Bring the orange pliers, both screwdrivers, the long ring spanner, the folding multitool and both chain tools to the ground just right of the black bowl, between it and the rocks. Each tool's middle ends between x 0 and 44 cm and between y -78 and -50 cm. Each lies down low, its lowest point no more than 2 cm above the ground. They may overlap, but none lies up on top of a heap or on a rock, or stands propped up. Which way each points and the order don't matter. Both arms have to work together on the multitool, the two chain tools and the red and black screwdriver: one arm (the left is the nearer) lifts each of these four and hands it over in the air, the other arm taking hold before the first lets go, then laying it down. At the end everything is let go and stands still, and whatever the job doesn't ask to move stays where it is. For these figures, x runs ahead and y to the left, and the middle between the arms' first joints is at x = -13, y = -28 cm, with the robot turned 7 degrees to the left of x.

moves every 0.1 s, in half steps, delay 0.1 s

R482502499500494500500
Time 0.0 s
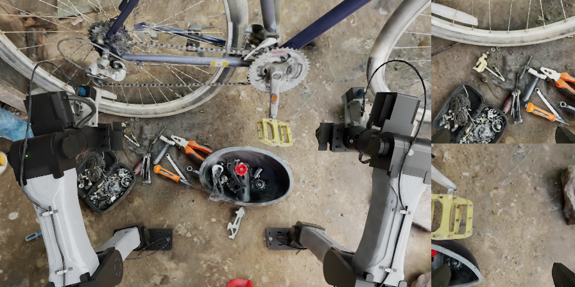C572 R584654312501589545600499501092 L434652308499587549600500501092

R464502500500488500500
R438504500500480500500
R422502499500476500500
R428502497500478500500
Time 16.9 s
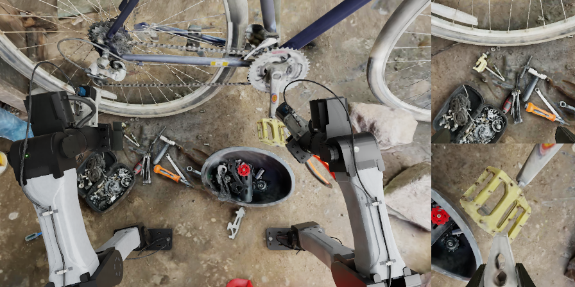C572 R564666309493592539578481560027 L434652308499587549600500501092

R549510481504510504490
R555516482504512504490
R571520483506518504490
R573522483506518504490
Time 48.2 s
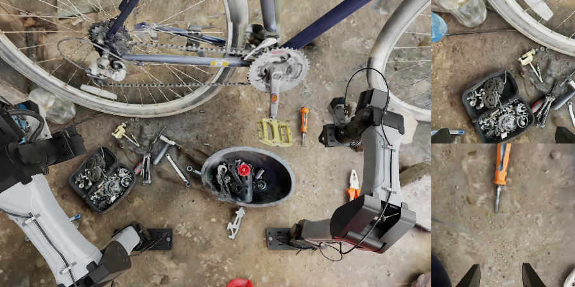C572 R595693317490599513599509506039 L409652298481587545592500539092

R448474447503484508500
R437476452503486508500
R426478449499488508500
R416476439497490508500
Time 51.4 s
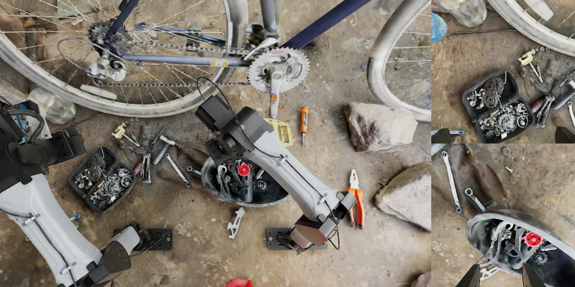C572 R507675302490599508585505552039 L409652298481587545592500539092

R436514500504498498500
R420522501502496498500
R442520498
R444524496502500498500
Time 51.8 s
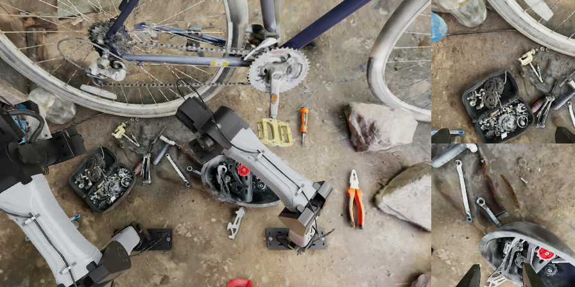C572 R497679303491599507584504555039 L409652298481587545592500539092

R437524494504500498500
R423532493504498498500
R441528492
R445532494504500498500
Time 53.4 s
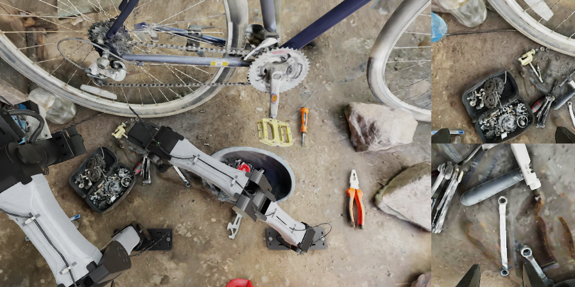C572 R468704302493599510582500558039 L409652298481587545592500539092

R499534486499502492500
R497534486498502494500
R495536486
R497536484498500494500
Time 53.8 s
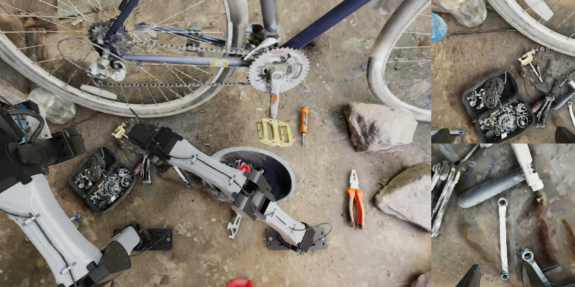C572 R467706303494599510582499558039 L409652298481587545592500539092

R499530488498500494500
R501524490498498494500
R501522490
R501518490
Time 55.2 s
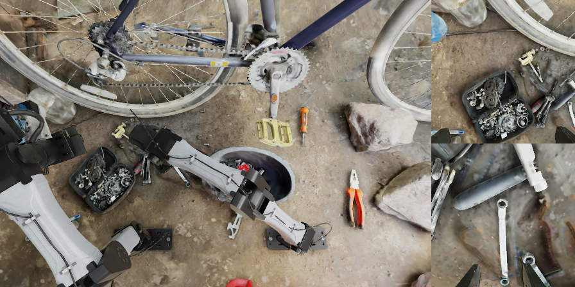C572 R468709302496599509582498558039 L409652298481587545592500539092

R498506494
R498502494
R498500494
R498500494
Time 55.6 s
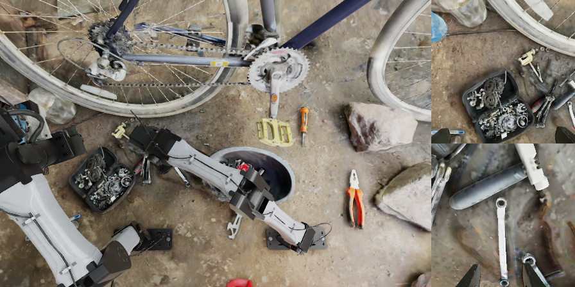C572 R468710302496600509582498558039 L409652298481587545592500539092

R498500494
R498500494
R498500494
R498500496
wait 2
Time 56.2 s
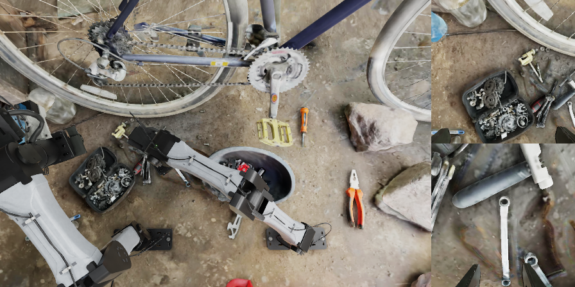C572 R467710302496600509581498558039 L409652298481587545592500539092

hold
R503520510500498498500
R503542518500496498500
R501564522
R503572522498496494500
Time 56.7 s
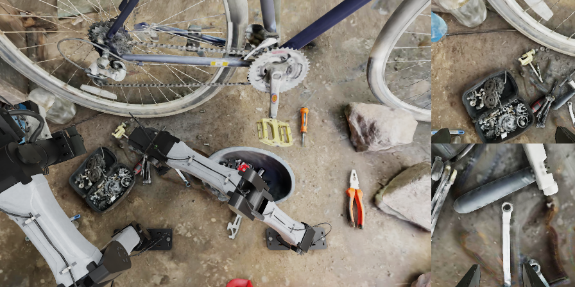C572 R466715302495599509580498560039 L409652298481587545592500539092

R505554518
R505540518
R505530520
R505520520
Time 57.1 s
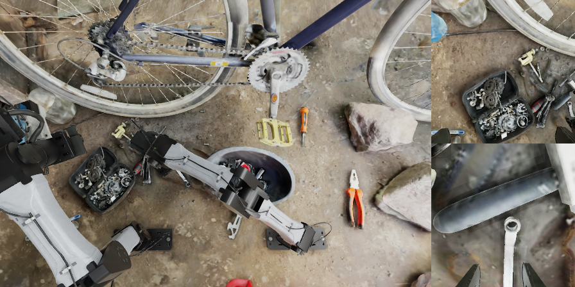C572 R465723303496600509579498562039 L409652298481587545592500539092

R509524517
R509526519
R509522519
R511522517
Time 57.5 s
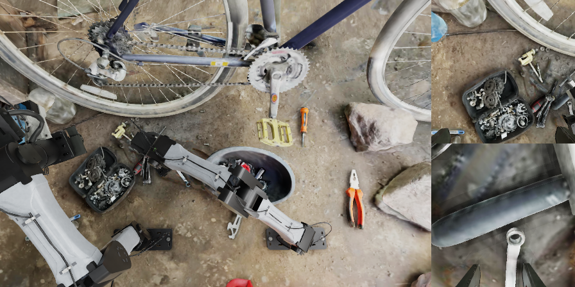C572 R464725303496600509578498562039 L409652298481587545592500539092

R511528519498508500500
R511532519498508500500
R511528513498508498500
R511524507498506496500
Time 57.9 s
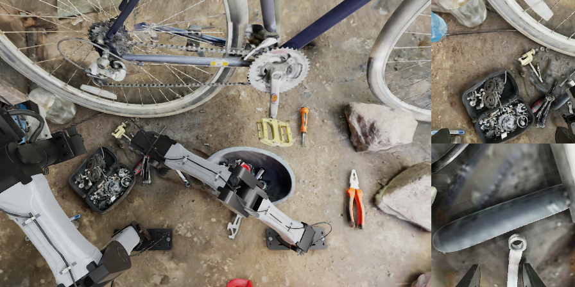C572 R463725304494599510578499562039 L409652298481587545592500539092

R513524507498506496460
R513524507498506496460
R516522507498506494484
R519520509498508494491
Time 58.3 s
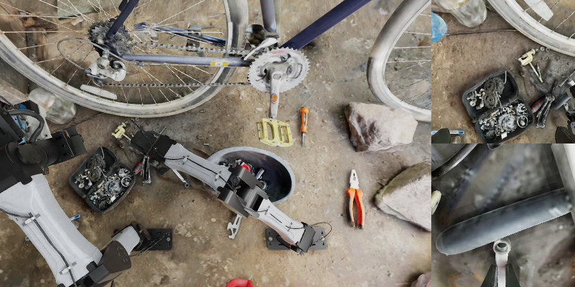C572 R462725304493599510578500562009 L409652298481587545592500539092

R516520507498506494491
R516520507498506494491
R516522507498506494491
R516520507498506494491
R516520507498506494491
R516522505498506494491
R516522507498506494491
R516522507498506494491
R516522505498506494491
R516520507498506494491
R516520507498506494492
R516520507498506494492
R516522507498506494492
R516522507498506494492
R516520505498506494492
R516520505498506494524
R516520505498506494524
R516520507498506494517
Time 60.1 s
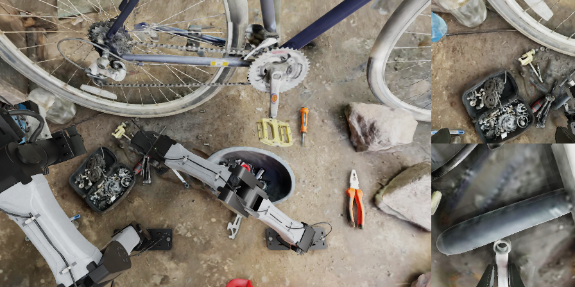C572 R462725304492599510578500562031 L409652298481587545592500539092

R518520507497506492500
R518520507497506492500
R516520507498506494500
R508522505500502494500
R506522502500498494500
R500524500500494494500
R498524500500492494500
R498524502500494494500
R500524502500496496500
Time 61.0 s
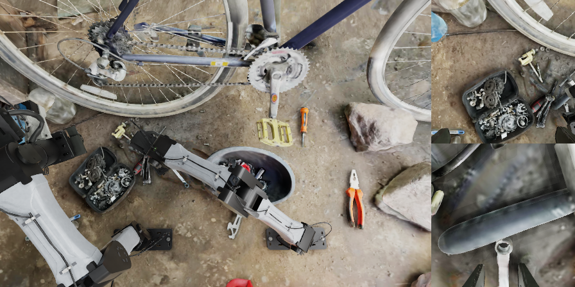C572 R462725304493599509577500563031 L409652298481587545592500539092

R504524504500500496500
R512524505498504494500
R512524505498502494500
R510524505498502494468
R510524503498502494468
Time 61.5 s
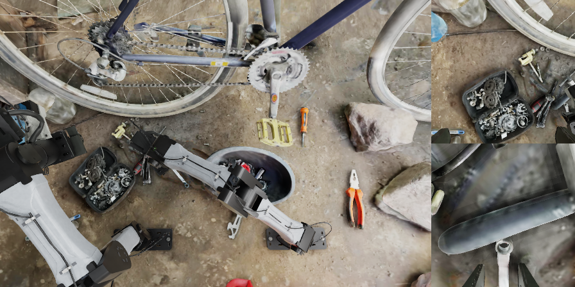C572 R462725304493599509577500563011 L409652298481587545592500539092

R510524503498502494489
R510524501498502494492
R510524501498502494492
R510524503498502494492
R510524503498502494492
R510524503
R510524503
R510524503498502494492
R510524503498502494492
R510524503
R510524503
R510524503498502494492
R510524503
R510524503
R510524503498502494492
R510524503
R510524503498502494492
R508498503
R506472506500502496492
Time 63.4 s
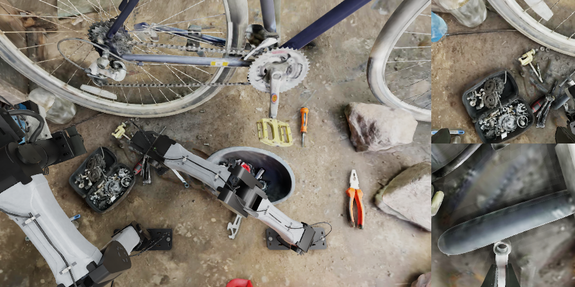C572 R462725304493599509577499563009 L409652298481587545592500539092

R503442508502502502492
R493414514507502512492
R485388517511502517492
R483394517511502519492
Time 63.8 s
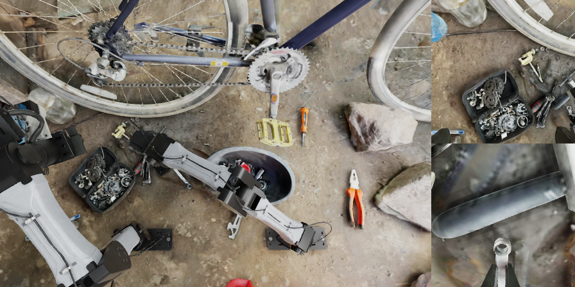C572 R464721303498600507577497563009 L409652298481587545592500539092

R483378517514502523492
R491364515514502523492
R491344515516502527492
R487358517516502527492
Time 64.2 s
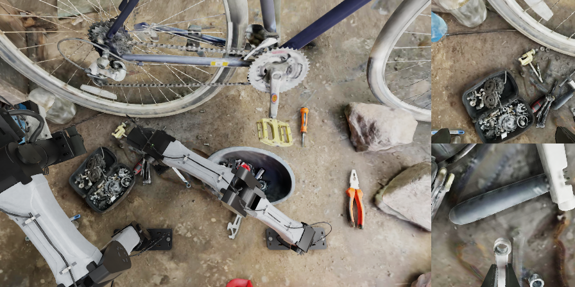C572 R464714303497600508577498563009 L409652298481587545592500539092

R502362500512510529492
R521368483504518530492
R530376476500522526492
R542382473497524522492
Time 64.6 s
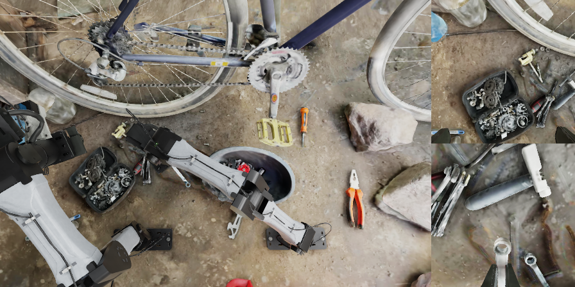C572 R467701302490599511580501559009 L409652298481587545592500539092

R554398472495526518492
R566408470491526515492
R553416476493522514492
R561420482493522514492
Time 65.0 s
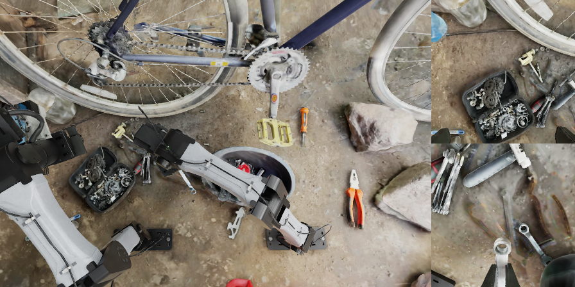C572 R475693297490599508586504551009 L409652298481587545592500539092

R571426483493524513492
R585426482493524511492
R565430486495520512492
R567434490497518512492
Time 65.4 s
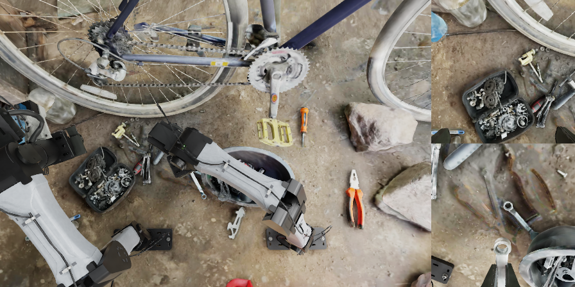C572 R487688295492600505591505542009 L409652298481587545592500539092

R575442489495516512492
R587446488495518510492
R564448492497514512492
R563450490499508512492
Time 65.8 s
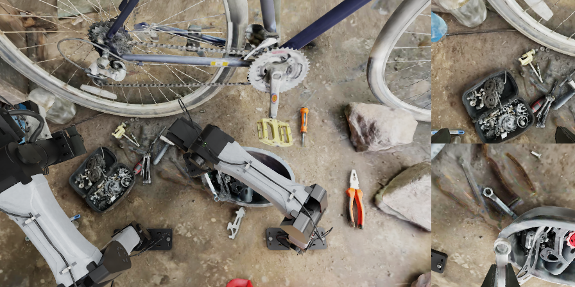C572 R498685294493600503593506535009 L409652298481587545592500539092

R571458489499506510492
R588460492499504508492
R564458494501500510492
R564462494501500510492
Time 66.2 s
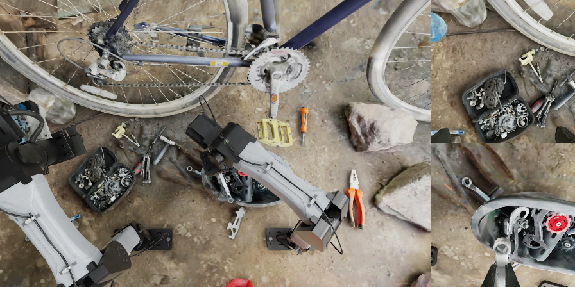C572 R510683294494600501595505531009 L409652298481587545592500539092

R570470491501502510492
R586472490499504508492
R562468492503502510492
R559470490503502510492
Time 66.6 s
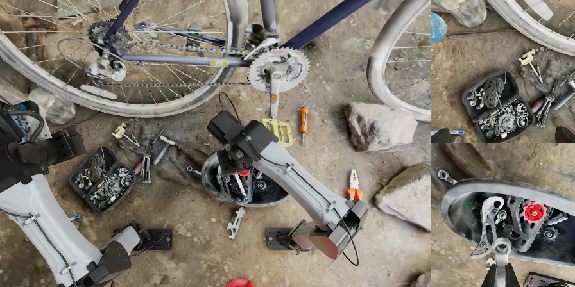C572 R522683294495600499596505527009 L409652298481587545592500539092

R569476487503502510492
R586478490503504508492
R560474492505502510492
R557476488505502510492
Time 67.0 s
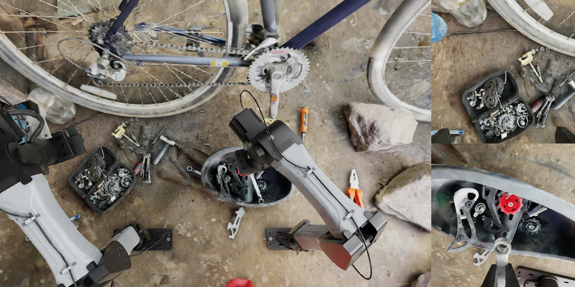C572 R533682294495600498597505524009 L409652298481587545592500539092

R565482486505504510492
R583484484505506508492
R555478486507502510492
R555480486507502508492
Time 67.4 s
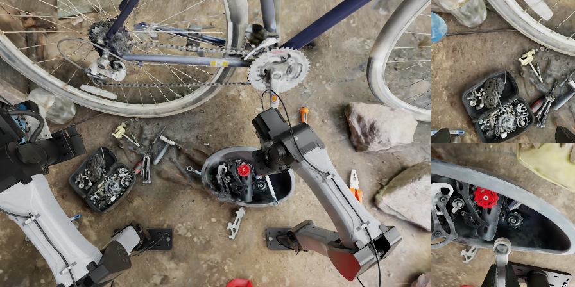C572 R545683293495600498598505519009 L409652298481587545592500539092

R563486484507506508492
R581488483507510508492
R583488486513512507492 L514502499500504502500
R582490495516510505492 L528506496500510502500
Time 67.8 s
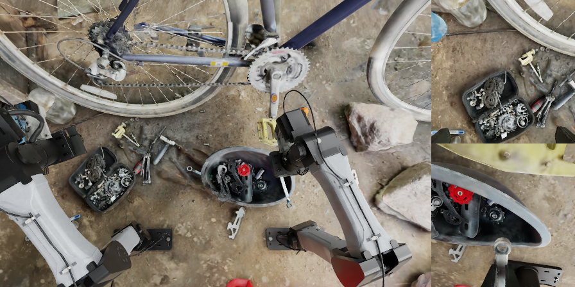C572 R558683292495600499599505510009 L409652298481587545592500539092

R578494499516510505492 L536508494500512504500
R577500511516510501492 L542518497498518506500
R575508515512510499492 L540526501494522506500
R575512517510510495492 L538538503488524507500
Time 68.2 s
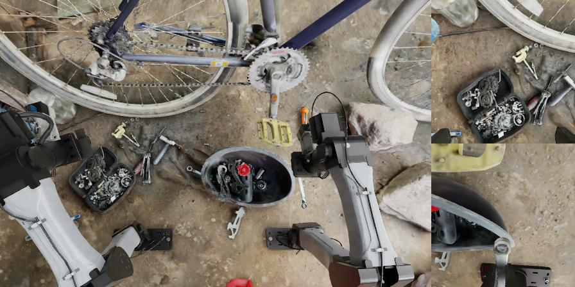C572 R571686294495600503600505500009 L415654298485587546595500531092

R557506512508506495492 L526532504488520507500
R552514525506504496492 L530534504488520507500
R553524539506504496492 L536538506488522507500
R559534546504506494492 L545546507488526507500
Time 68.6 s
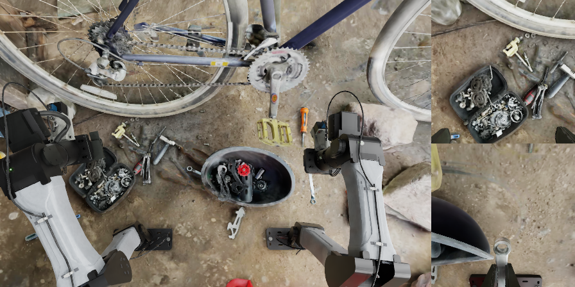C572 R581689299497600506600503494009 L420660300489590542598503520092

R546524531502502494492 L534534504490522507500
R540526531502502496492 L536538500490522507485
R541530541504502496492 L542546497490524505485
R545540549504504496492 L550558495488526505492
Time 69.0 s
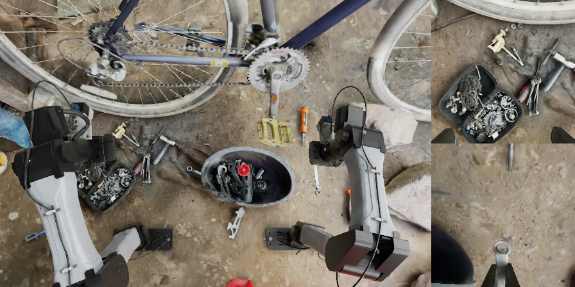C572 R587696306499600506600501492009 L427667301493592538600504508078

R534530534 L538542494490520505500
R530532532 L538544492490520505489
R531536540504502496492 L542550491492522505489
R533548548504502496492 L551564487488526505494
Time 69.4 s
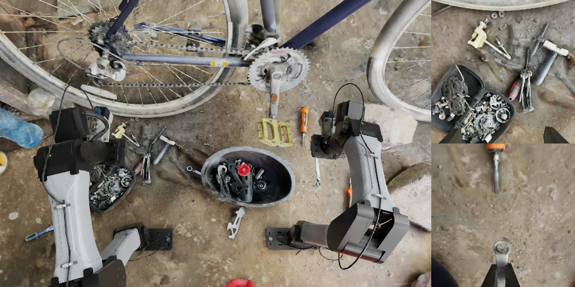C572 R592704314501600507600500490009 L434675302498594533600504496068

R526532530 L535546488492520505500
R522528523502504498492 L536546494490520505488
R522530527506504498492 L540554501488524505488
R522542533506506498492 L550568503482528505494
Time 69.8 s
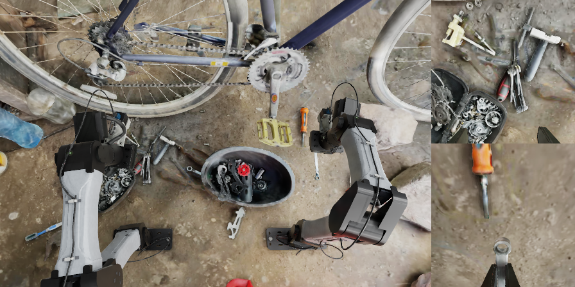C572 R595712320502600508599499490009 L441682301501596529599504484056

R517532517 L536558502484522505500
R511524509 L537542520488522505492
R507520512504502500492 L543528539494524504492
R505526516 L554524557496530502495
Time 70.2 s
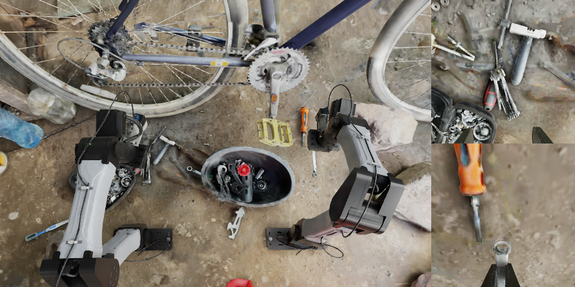C572 R596719323502600508599498489009 L448691305504598522596503472049

R503518508 L537508546500522502500
R502514504 L541504547502520500500
R504510504 L553510551502522496500
R504510504 L562518556501524492500
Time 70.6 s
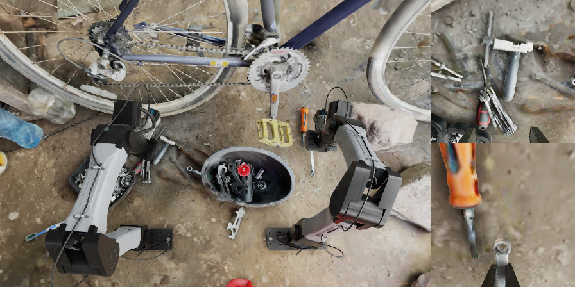C572 R596724324502600508599498489009 L454694312505598519592503462048

R504510502 L544532533498518494500
R504506502 L527534516498512496500
R504504504 L516534505498510500500
R504502502 L514540493494508500500
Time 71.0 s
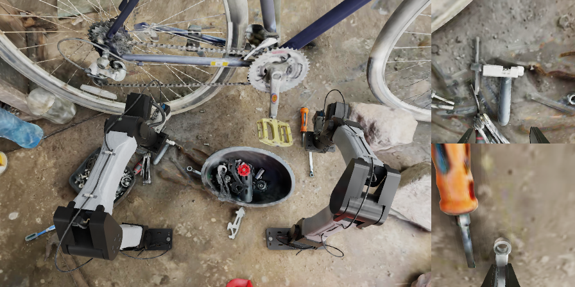C572 R596727323502600507599498489009 L458698318508598520590501457048

R504500504 L511544485490508503500
R504496504 L505538488492504501500
R504492506504504502492 L501534492494502500500
R507490508506504502492 L499530492494500500500
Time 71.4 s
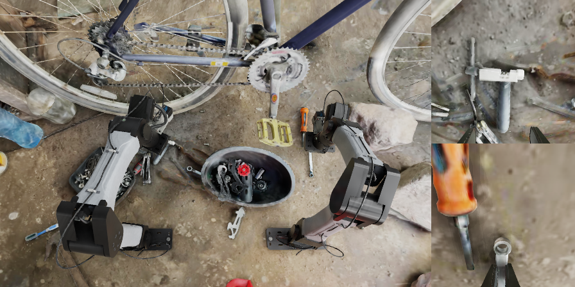C572 R596727324502600507599498489009 L458702317508598518590501456048

R505488510506504502492 L495530492494498500500
R505488510506502502492 L498522494
R505488510506502500492 L500514496496498500500
R505488510506502500492 L500512496
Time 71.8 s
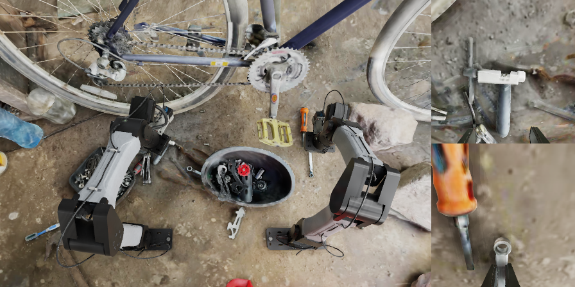C572 R596727324502600507599498489009 L458704317508598518590501456048

R505488510506502500492 L500510496
R505488510506502502492 L500510496
R505488510506502502492 L500510496
R505488510506502500492 L500510496
R505488510506502500492 L500510496
R505488508506502500492 L500510496
R505488508506502500492 L502510496
R505488508506502500492 L500508496
R505488508506502500492 L500504498
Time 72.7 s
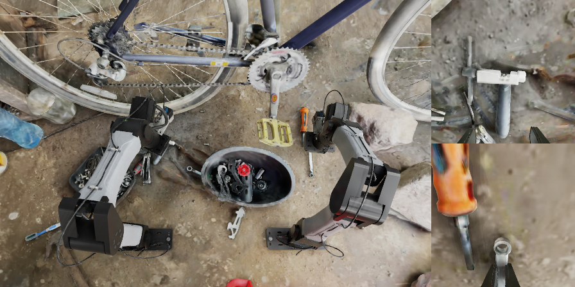C572 R596727324502600507599498489009 L458705317508598517590500457048

R505488508506502500492
R505490508
R505490508
R505490508
R504490506
R504490506
R504490506
R504490506
R504490506
R502490506
R500490504
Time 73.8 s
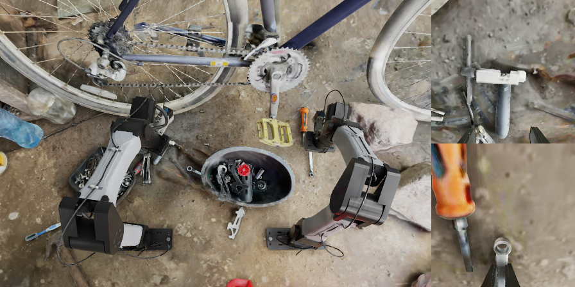C572 R597727324503600509599498489009 L458705317508598517590500457048

R500492502
R500492500
R498492500
R498492500
R498492500
R498492500
R498492500
R498492500
R498492500
R498494500
R498496500
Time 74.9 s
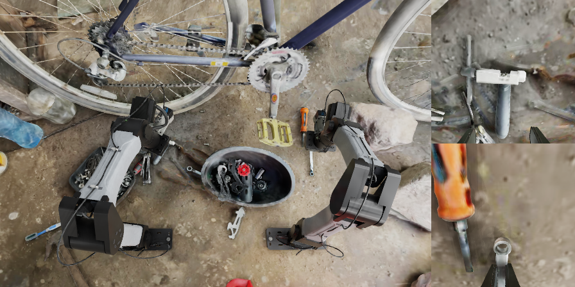C572 R597726325503599510599498488009 L458705317508598516590500457048

hold
hold
R498498498498500502517 L500520496500506500500
R498500498498500502517 L498538494500510500500
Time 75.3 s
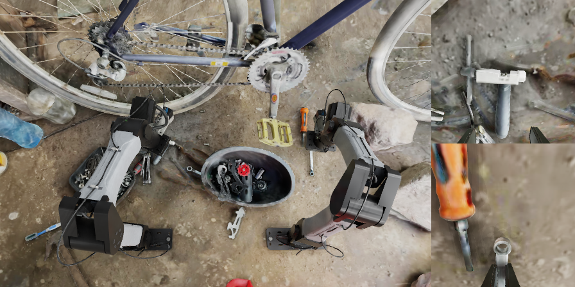C572 R597726325503599510599498488012 L458706317508598517590500457048

R498498500500500502512 L497556490498512500500
L498556494498512500500
L498544494498508500500
L498534496
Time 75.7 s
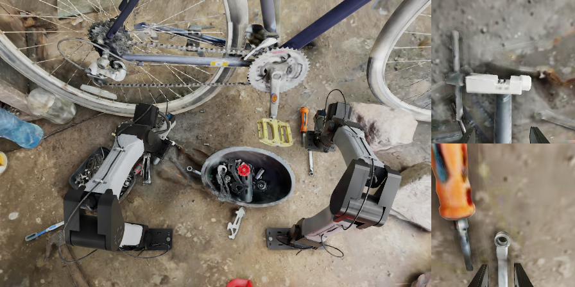C572 R597726325503599510599498488024 L458715316508598516589500453048

L500528500500500498500
L500522500
L500520498
L500516500
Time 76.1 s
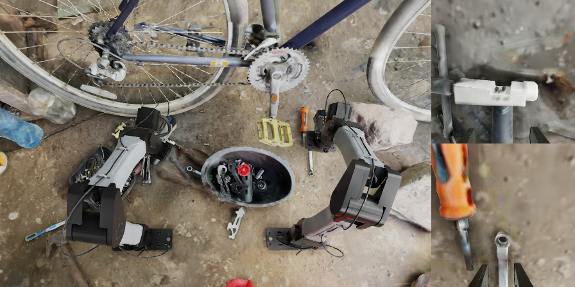C572 R597726325502599510599499488024 L458720316508598516588500453048

L500514500
L500514500
L500514500
L500512500
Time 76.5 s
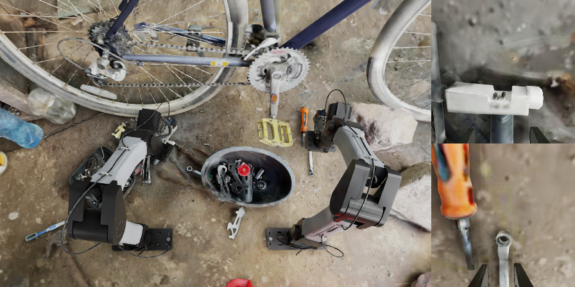C572 R597726325502600510599499488024 L458722316508598516588500453048

L500504502
L500498506
L500498506502500498460
L500496506502500498460
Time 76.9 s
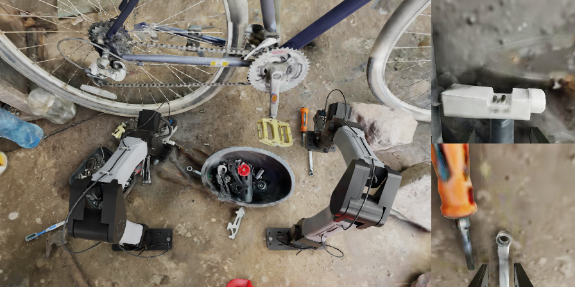C572 R597726324502600510599499488024 L458723316508598516588501453027

L500498504500500498473
L502498504500500496482
L502498504500500496482
L502498504500500498482
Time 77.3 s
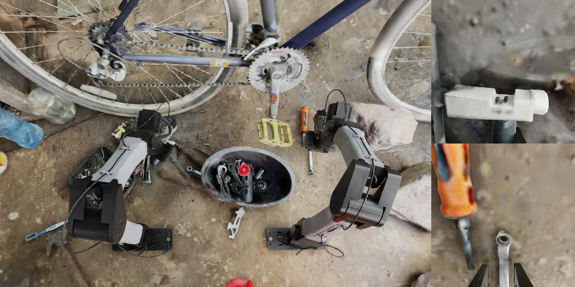C572 R597725325502599510599499488024 L458723316508598516589501453018

L502498504
L502498504
L502498504
L502498504
L502498504
L502498504
L502496504
L502496504
L502496504
L502498504
L502498504
L502498504
L502498504
R503462510506500498500 L503452514508500497490
R505422520512500495500 L504406524516500497490
R507392508514502499500 L502372526520500497490
R505384486514504505500 L502348528524500496490
R491418456507506514500 L511368521525496488490
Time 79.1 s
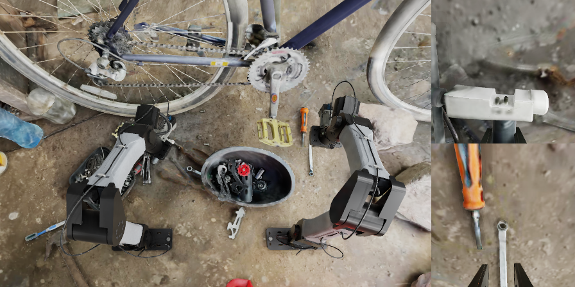C572 R598710324502599515599499487024 L458711316509599513589498454018

R478448443503506518500 L523402515523492480490
R466468438499504522500 L532428502516488473490
R469488448497502520500 L528442498513490477490
R460492444499504522500 L530450498514488475490
